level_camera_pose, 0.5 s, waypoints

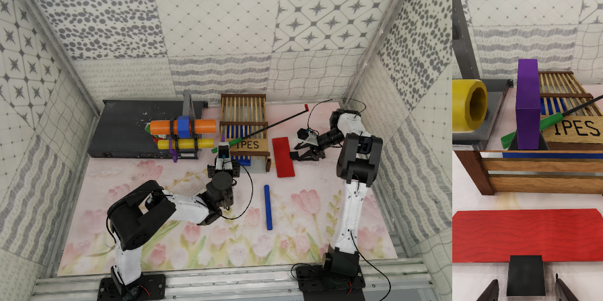R 272 904 602, -75 66 -4, -2 3 100, 53. L -23 749 516, -2 1 100, 100 2 2, 10. Camera 928, -2 82 57, 100 2 0
R568726400425566496498503600053 L494687379498501600600502502010

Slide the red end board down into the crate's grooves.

R566728400426567498498501600052 L492687379498500600600502502000
